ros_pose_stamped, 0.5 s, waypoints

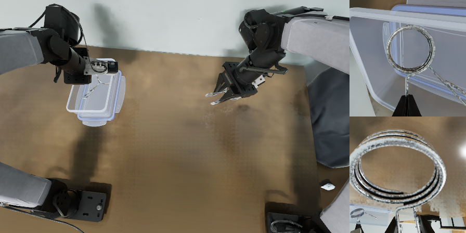R 335 -82 76, -18 48 -86, -88 -47 -8, 27. L 389 353 75, 37 23 -90, -91 -11 -40, 4. Camera 52 -1 565, 39 9 -92, 10 -99 -5
right_pose: {position: {x: 0.3346, y: -0.0822, z: 0.0758}, orientation: {x: -0.832, y: 0.487, z: 0.207, w: 0.167}}
right_gripper: {position: 0.0266}
left_pose: {position: {x: 0.3888, y: 0.3533, z: 0.0753}, orientation: {x: -0.741, y: 0.633, z: -0.067, w: 0.215}}
left_gripper: {position: 0.0040}

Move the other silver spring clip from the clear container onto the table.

right_pose: {position: {x: 0.3346, y: -0.0822, z: 0.0761}, orientation: {x: -0.832, y: 0.487, z: 0.207, w: 0.167}}
right_gripper: {position: 0.0000}
left_pose: {position: {x: 0.3874, y: 0.3543, z: 0.1632}, orientation: {x: -0.740, y: 0.632, z: -0.071, w: 0.218}}
left_gripper: {position: 0.0000}
